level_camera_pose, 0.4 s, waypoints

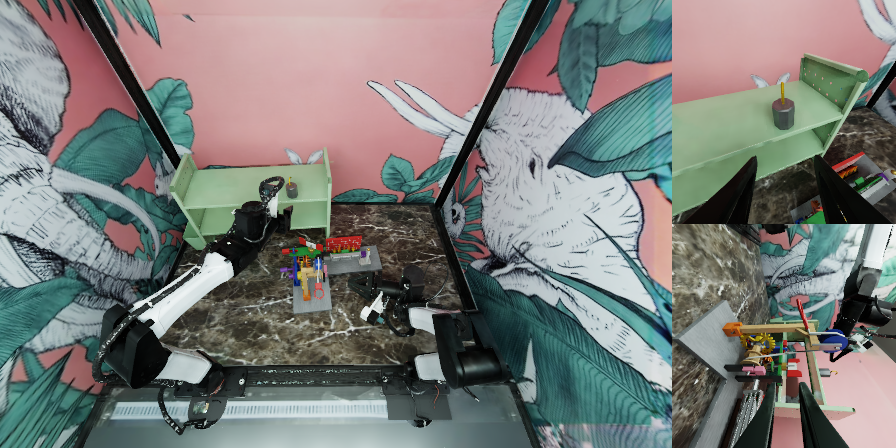R 67 726 349, -98 5 18, -4 -100 8, 21. L -159 579 537, 24 28 93, 97 2 -25, 57. Camera 891, 2 77 63, 100 -2 0
R517681337402505518496400508021 L460645384524528593597502475057

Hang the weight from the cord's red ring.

R517681337401505515497401511022 L462642391524524594597499476058
